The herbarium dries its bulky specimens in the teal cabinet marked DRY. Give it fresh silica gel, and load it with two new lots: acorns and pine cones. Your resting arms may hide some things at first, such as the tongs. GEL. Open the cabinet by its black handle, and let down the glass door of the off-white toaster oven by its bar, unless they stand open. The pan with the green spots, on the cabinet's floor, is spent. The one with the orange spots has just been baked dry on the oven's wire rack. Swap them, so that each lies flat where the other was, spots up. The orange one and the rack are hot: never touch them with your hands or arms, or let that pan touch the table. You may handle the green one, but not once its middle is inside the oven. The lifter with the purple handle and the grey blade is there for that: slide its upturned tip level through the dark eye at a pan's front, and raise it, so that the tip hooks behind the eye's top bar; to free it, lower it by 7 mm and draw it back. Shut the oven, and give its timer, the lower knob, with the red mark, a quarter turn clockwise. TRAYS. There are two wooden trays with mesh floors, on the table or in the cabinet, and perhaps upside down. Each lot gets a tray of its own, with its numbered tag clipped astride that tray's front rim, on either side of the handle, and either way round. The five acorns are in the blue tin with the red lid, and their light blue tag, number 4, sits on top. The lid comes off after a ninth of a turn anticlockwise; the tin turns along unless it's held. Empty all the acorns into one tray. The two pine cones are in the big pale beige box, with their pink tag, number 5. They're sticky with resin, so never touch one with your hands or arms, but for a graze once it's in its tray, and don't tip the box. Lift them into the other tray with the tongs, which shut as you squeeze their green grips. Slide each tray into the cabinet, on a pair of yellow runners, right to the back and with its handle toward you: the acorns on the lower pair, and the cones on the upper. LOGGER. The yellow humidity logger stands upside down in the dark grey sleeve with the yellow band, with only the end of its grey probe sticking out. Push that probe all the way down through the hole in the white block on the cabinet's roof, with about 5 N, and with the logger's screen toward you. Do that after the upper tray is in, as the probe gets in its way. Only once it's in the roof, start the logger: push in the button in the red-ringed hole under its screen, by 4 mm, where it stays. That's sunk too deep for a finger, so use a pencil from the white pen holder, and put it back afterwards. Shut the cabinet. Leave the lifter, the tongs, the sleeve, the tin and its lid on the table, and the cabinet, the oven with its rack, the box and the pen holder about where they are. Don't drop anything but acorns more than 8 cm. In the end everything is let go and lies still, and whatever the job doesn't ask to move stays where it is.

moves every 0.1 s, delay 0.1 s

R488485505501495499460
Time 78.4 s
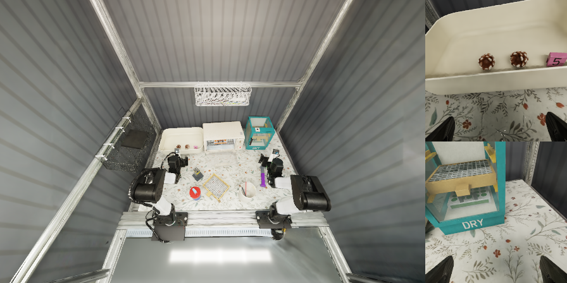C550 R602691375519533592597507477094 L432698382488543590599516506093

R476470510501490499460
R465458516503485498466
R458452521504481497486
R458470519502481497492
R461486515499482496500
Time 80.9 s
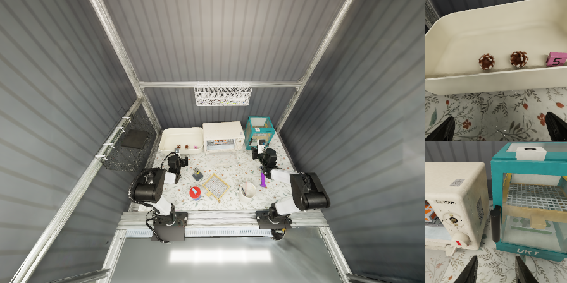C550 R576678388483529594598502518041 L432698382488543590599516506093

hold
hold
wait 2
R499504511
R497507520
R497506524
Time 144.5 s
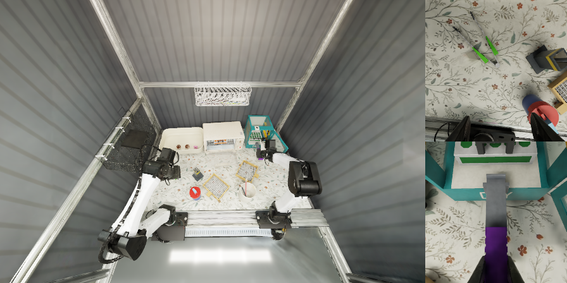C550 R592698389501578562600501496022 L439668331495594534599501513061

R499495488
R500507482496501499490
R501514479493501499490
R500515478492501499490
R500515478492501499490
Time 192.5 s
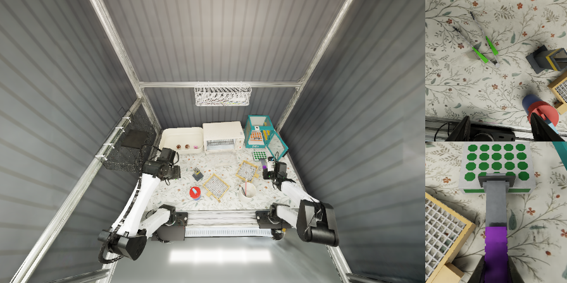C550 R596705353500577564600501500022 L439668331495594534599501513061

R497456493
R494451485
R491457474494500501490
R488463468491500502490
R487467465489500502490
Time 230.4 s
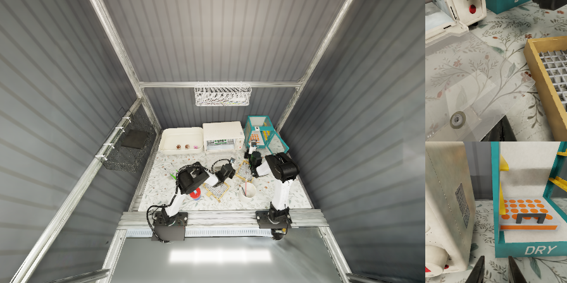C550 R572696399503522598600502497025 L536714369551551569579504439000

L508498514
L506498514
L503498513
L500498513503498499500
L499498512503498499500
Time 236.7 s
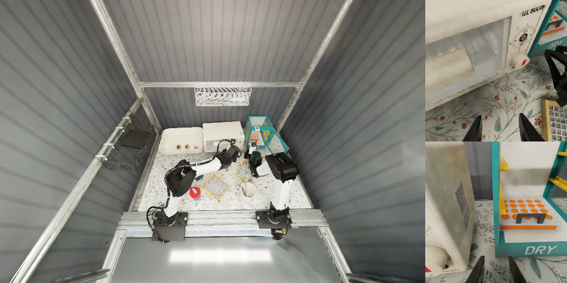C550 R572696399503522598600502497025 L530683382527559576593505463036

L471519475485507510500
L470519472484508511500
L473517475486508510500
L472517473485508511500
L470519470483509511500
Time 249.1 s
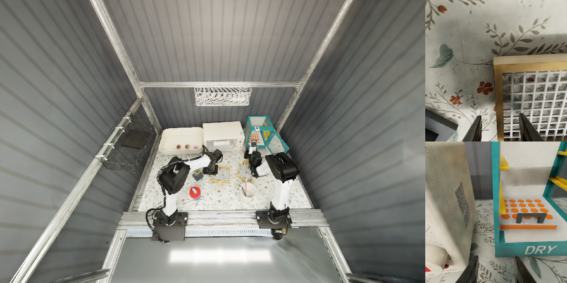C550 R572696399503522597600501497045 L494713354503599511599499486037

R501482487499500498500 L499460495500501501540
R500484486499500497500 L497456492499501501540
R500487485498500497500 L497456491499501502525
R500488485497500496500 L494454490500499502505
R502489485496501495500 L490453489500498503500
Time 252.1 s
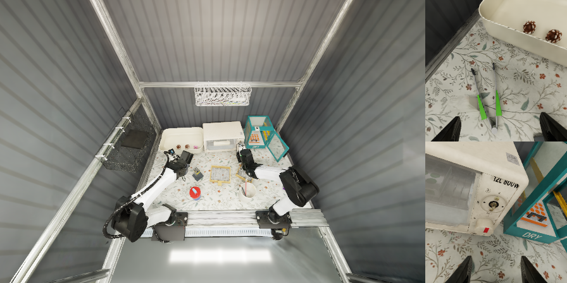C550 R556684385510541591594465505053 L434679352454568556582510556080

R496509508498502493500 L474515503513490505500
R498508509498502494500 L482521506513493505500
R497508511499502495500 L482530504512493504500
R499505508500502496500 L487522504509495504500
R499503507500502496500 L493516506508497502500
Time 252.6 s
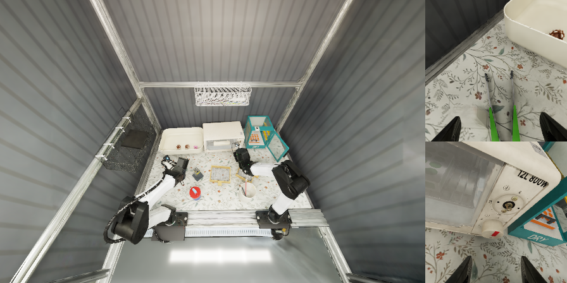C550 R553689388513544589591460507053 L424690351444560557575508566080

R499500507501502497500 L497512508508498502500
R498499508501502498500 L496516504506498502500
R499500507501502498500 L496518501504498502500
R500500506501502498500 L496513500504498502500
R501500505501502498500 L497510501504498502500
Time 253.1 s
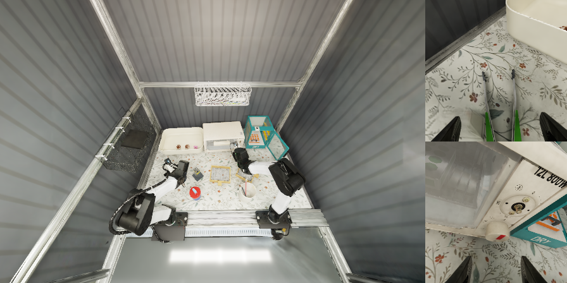C550 R552692391513545588590458508053 L423697353443557559574505567080

R501499504502502498500 L497509500503498502500
R501498505502502498500 L496509499502498502500
R500497505502502499500 L496510497502498501500
R500497506502502499500 L496510497
R501495505502502499500 L496508496
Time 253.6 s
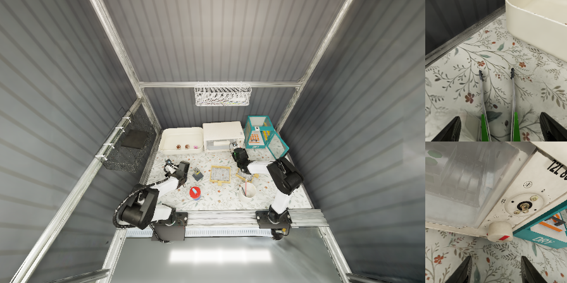C550 R552693391514546588590457508053 L424700353442556559574504568080

R501496504502502499500 L496505497
R502495503502502499500 L497503497
R502495503502502499500 L496503496
R502495503502502499500 L496504495
R502496503502502499500 L496503495
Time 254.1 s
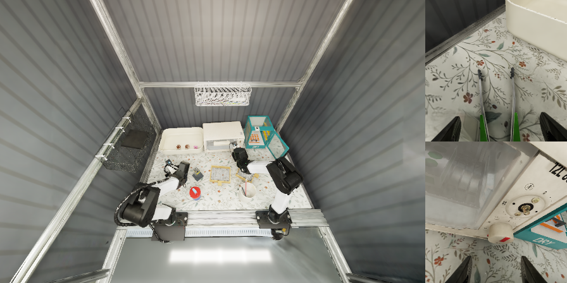C550 R552693392514545588590457508053 L423701354442556560573503568080

R501496502 L497503496
R501498501 L498501498
hold
hold
hold
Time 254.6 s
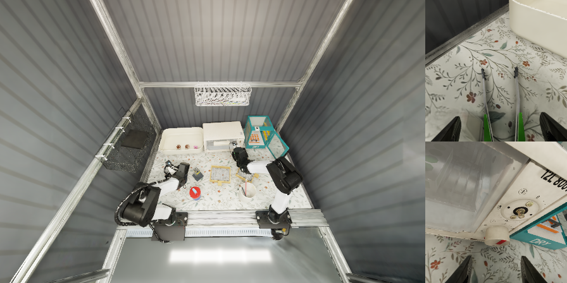C550 R552692392516544588589456506053 L423702353441555559573505569080

hold
hold
R502503507501499502500
R505506512503499504500
R507507515503498505500
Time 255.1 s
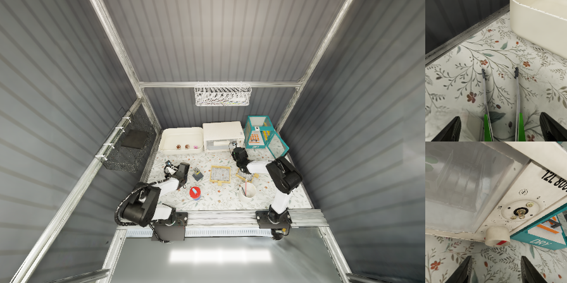C550 R552692393516543589590456506053 L423702353441555559572504569080

R506504512503498505500
R503501511503497504500
R499501509503496504500
R499504509502496503500
R501504508502497503500
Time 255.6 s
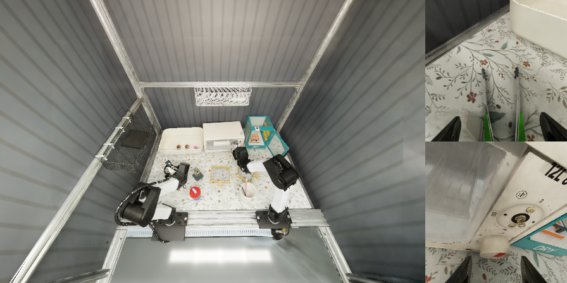C550 R554694397514540590591459505053 L423702353441555559572504569080

R501503508502497502500
R500502509502497502500
R500501510502497502500
R500500508502497502500
R500499505502497502500
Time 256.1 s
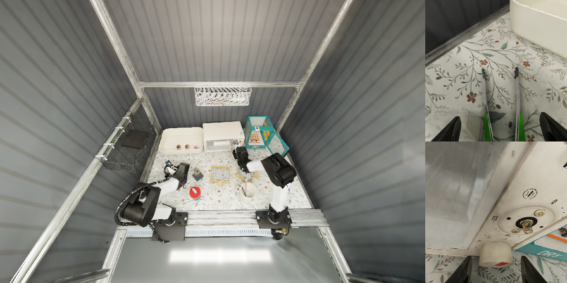C550 R554696399512539591591460505053 L423702353441555559572504569080

R500499503501498501500
R500500502
R500502501
R500502501
R500502501
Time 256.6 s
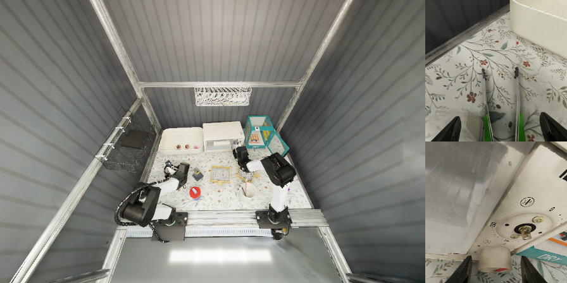C550 R554696400511537592591460505053 L423702353441555559572504569080

hold
hold
hold
hold
hold
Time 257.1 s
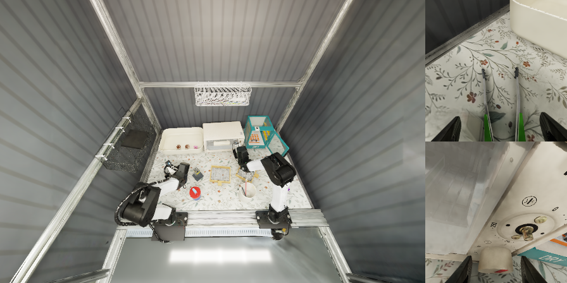C550 R554696400510538592592461506053 L423702353441555559572504569080

hold
R501500500500500500495
R501500500500500500495
R501500500500500500494
R500500500500500500494
R500500500500500500494
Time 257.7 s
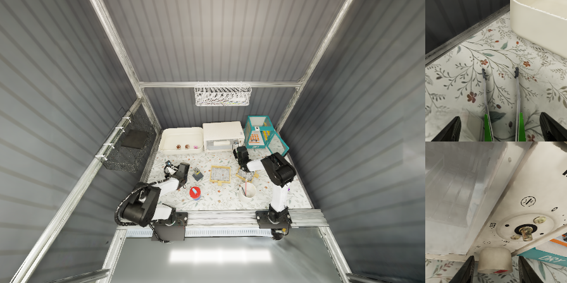C550 R554696401510538592592461506046 L423702353441555559572504569080

R500500500500500500494
R500500500500500500494
R500500500500500500494
R500500500500500500494
R500500500500500500494
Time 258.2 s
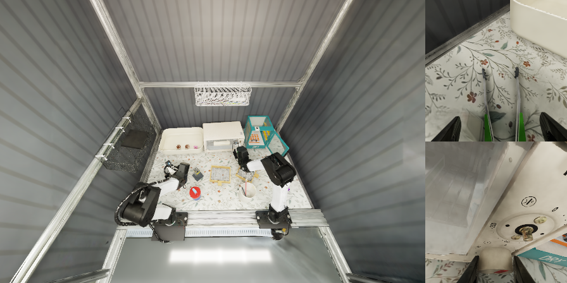C550 R554696401509538592592461507035 L422702353441555559572504569080

R501500500500500500494
R501500500500500500495
R501500500500500500495
R501500500499500507507
R501500499499500514500
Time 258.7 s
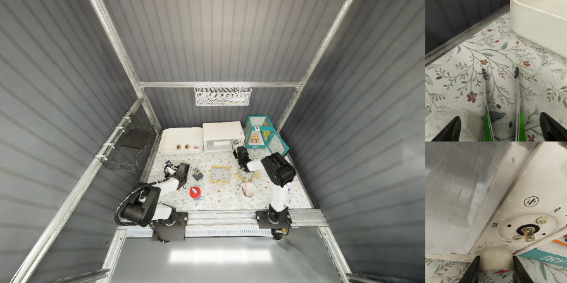C550 R554696401509538592592461507035 L422702353441555559572504569080

R501500499498500521500
R501500499498500525500
R500500499497499527500
R500500499497499527500
R500500499497499528500
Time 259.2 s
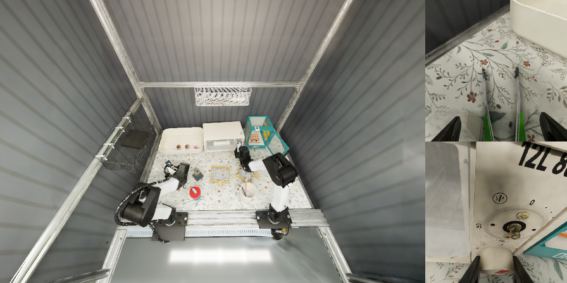C550 R554697401501540592598481507035 L422702353441555559572504569080

R499500499497499528500
R499500499497499528500
R499500499497499528500
R499500499496499528500
R498500499496499528500
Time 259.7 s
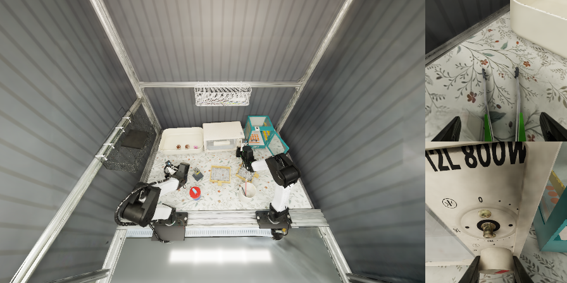C550 R554697401488541591599512507035 L422702353441555559572504569080

R498500499496499527500
R498500499497499527500
R497500499497499527500
R497500499497499527500
R497499499497499527500
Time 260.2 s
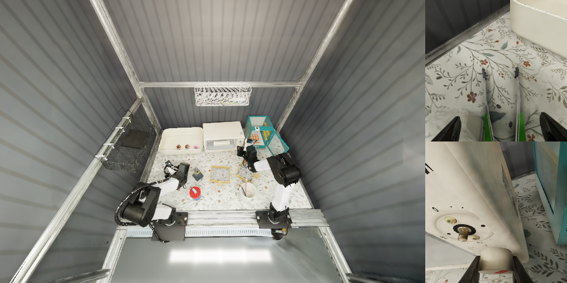C550 R554698401475538589589545506035 L422702353441555559572504569080

R496499498497499528500
R496499498498499528500
R496499498498500528500
R496498499498500528500
R496498499497499528500
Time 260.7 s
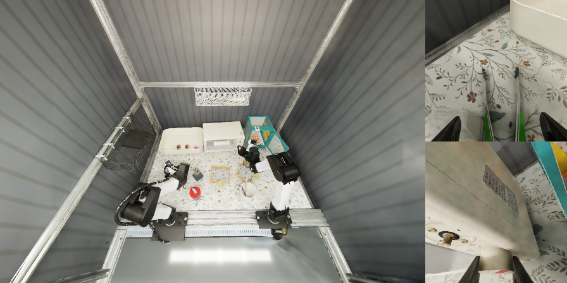C550 R553699401465531588573568505035 L422702353441555559572504569080

R495498498497499528500
R495498498497499528500
R495497498497499527500
R495497499497499527500
R496497499498499520500
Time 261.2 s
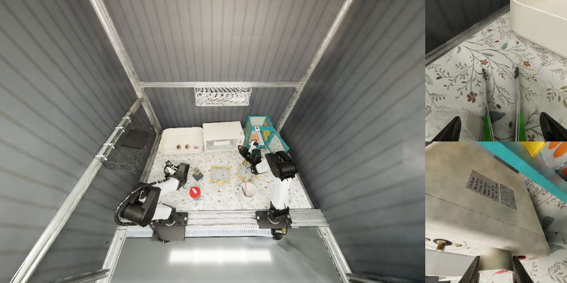C550 R553699401457522588550587503035 L422702353441555559572504569080

R496497499498500514500
R497497499499500508520
R497497499499500506520
R497498499499500504512
R497500499
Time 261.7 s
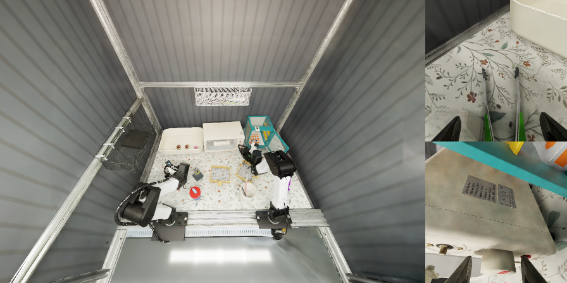C550 R553698401455517588537593501053 L422702353441555559572504569080

R497500499
R497501499
R500498494500497498500
R504497490499496496500
R506496487499495495500
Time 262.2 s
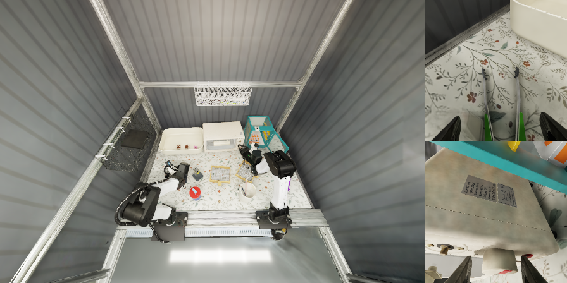C550 R552699400454517587535594500053 L422702353441555559572504569080

R505493489500496495500
R505490492501496496500
R504491491500496495500
R505493490499496495500
R506493489499496495500
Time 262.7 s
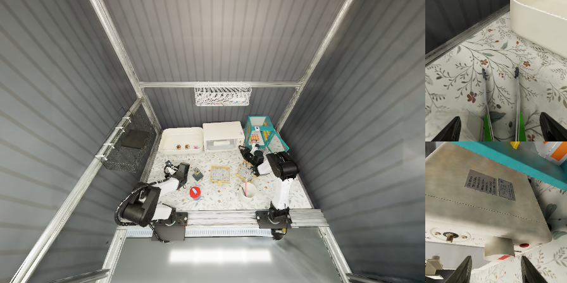C550 R553698397452520585538592500053 L422702353441555559572504569080

R506493489499496495500
R505496490499496495500
R503497493499497496500
R502498495500497497500
R502498496500498498500
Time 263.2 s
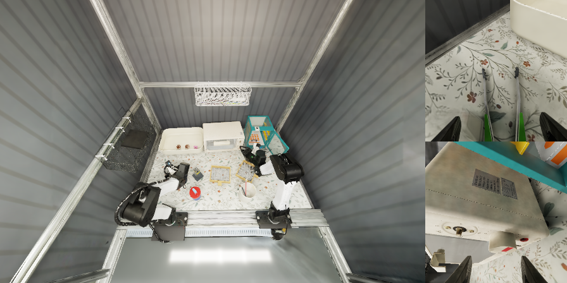C550 R555696395450522584541591500053 L422702353441555559572504569080

R502497496
R502497496
R502497497
R501496499
hold
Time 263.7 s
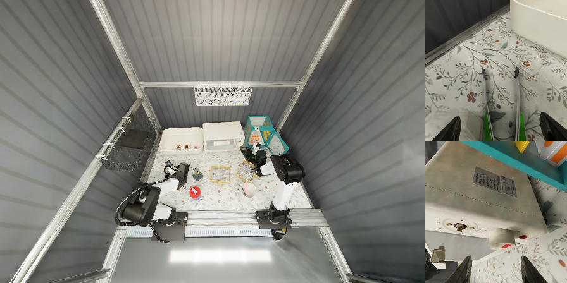C550 R555696394449522583542591501053 L422702353441555559572504569080

hold
hold
hold
hold
L503509502
L505517503500501501500
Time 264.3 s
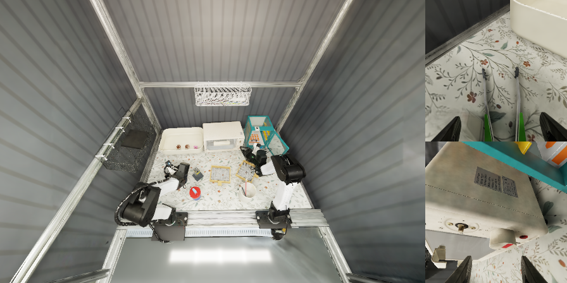C550 R555696394449523583542591501053 L423702353441555559572504569080

L505518504
L504517503
L503511505504500499500
L502510505505499499500
L502509504504499499500
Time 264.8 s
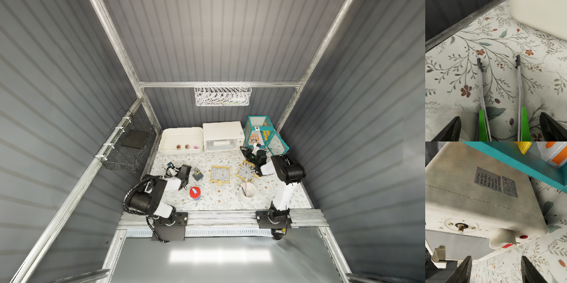C550 R555696394449523583542591501053 L423710352441556558573507568080

L502507504504499499500
L502506503504499499500
L501507502503499500500
L501508501
L501507501
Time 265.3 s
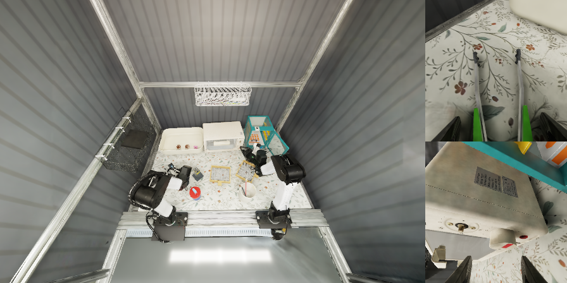C550 R555696394449523583542591501053 L424713353441556558573506568080

L501503502
hold
hold
hold
hold
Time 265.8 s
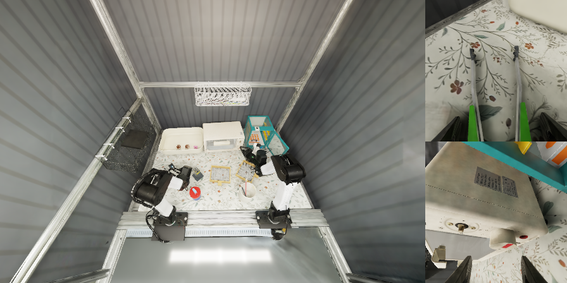C550 R555696394449523583542591501053 L424714353441555559573505568080

hold
L499501498
L499501498
L499501498
L499501498
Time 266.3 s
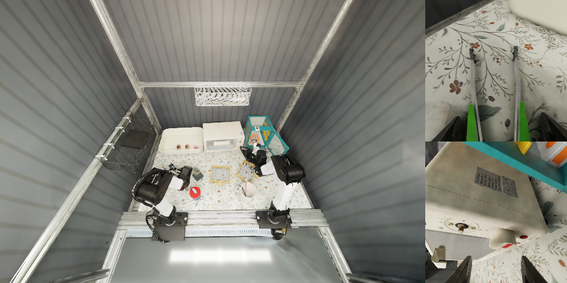C550 R555696394449523583542591501053 L424714354440554559572504569080

L499501498
hold
hold
L499501499499501500467
L499501499499501500467
L500501500499501500482
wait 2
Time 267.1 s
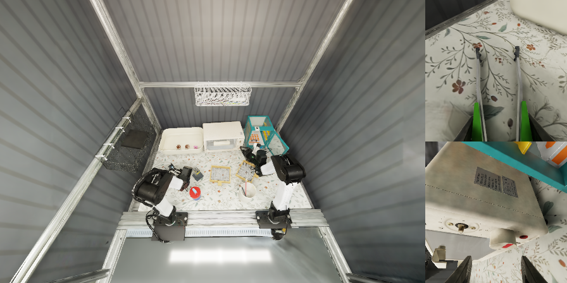C550 R555696394449523583542591501053 L424714353440554559572504569049

hold
hold
hold
hold
hold
hold
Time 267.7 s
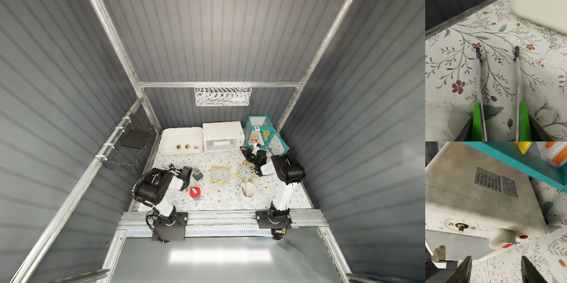C550 R555696394449523583542591501053 L424714353440554559572505569048

hold
L499486501
L497472503500499499500
L498459506499501499500
L497450510500501499500
L500449512496507499500
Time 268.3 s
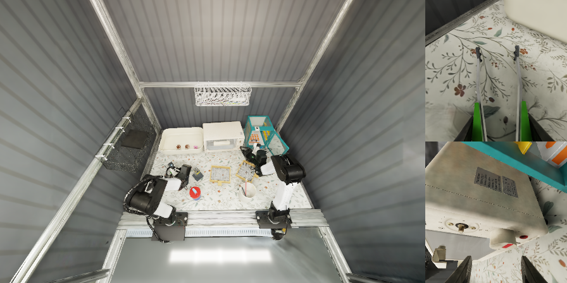C550 R555696394449523583542591501053 L425707354444556561575504566048

L503451512491513499500
L507456514487517499500
L511460516486520498500
L513466520485522498500
L513469523486523497500
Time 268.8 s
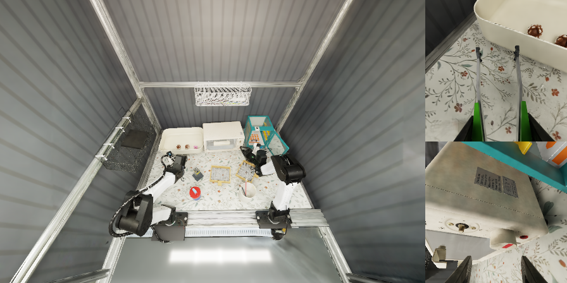C550 R555696394449522583542591501053 L429689362461568562587507548048

L514472530487523496500
L514476536487523496500
L511484527491517497500
L510486530493515497500
L509486533494515497500
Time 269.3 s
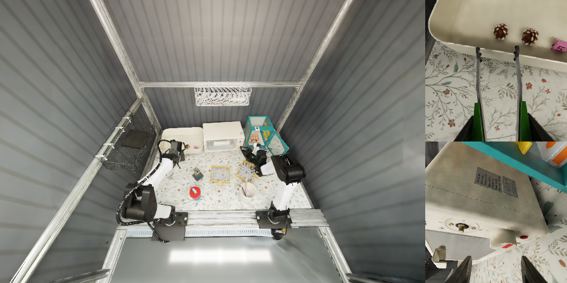C550 R555696394449522583542591501053 L434684372481580557597507522048

L506484538496513498500
L506482542497514497500
L506483542496514497500
L506483543496514497500
L505489538493513498500
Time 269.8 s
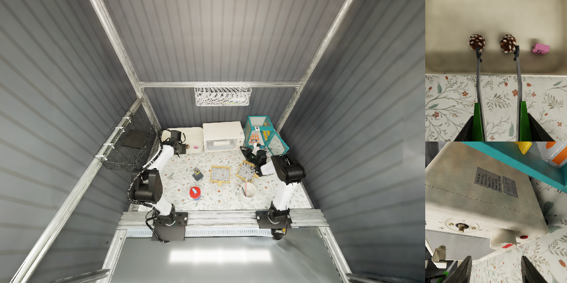C550 R555696394449522583542591501053 L438682386494586550600504505048

L504494530490511498500
L502496523490508499500
L499502511486505499500
L497506502484502500500
L495507498485500501500
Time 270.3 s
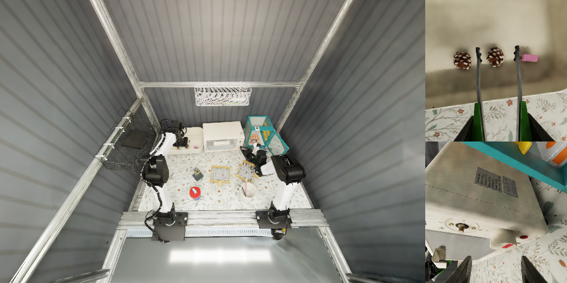C550 R555696394449522583542591501053 L441682398503593537600501491048

L494507495486499501500
L494506494488499501500
L493504497489498502500
L493504498490498502500
L493504498491498502500
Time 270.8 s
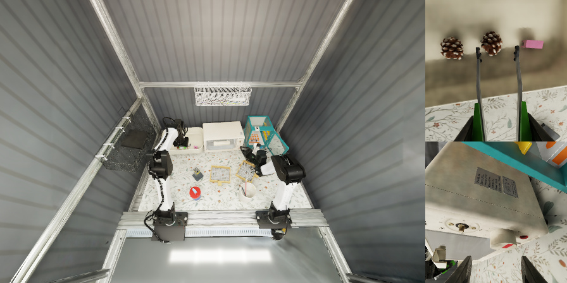C550 R555696394449522583542591501053 L441687396504598519599499489048

L493502498494498502500
L493499499497497502500
L493496501499497502500
L493495504501497502500
L493496505502497502500
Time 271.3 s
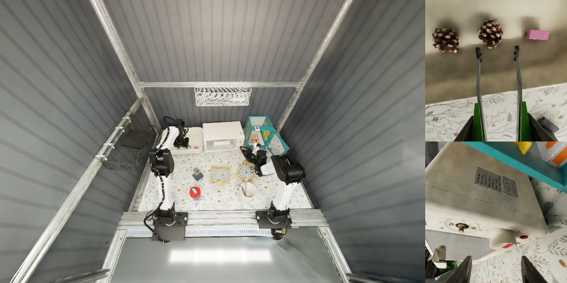C550 R555696394449522583542591501053 L441688395503599511599498488048

L493497505502497502500
L493498505502497502500
L495498505502498501500
L497499503
L498500502
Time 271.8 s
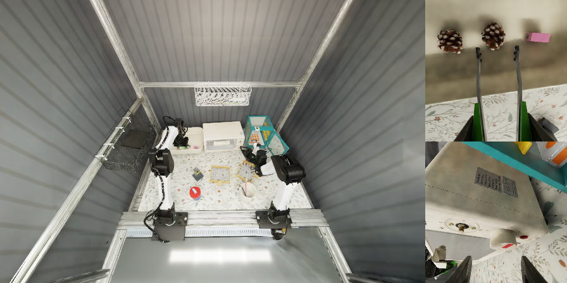C550 R555696394449522583542591501053 L440688396503599512599498489048

hold
hold
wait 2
L500505504
L501510508
L501514510
